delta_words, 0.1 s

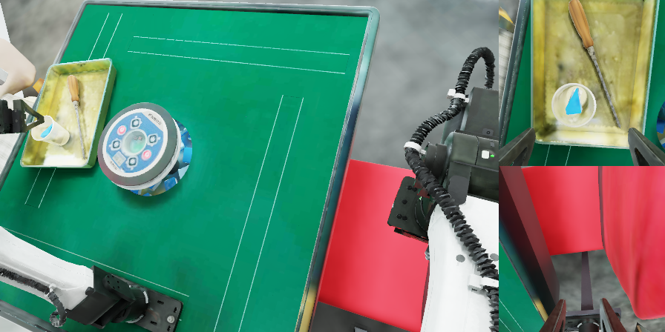R 104 535 73, 0 100 0, 91 0 -42, 32. L -685 542 343, 1 94 35, 100 1 -5, 90. Camera 956, -26 91 31, 96 27 0

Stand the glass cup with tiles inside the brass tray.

R right 0 open 1 L right 6 up 5 near 8 tipnear 1 tipright 1 open 1
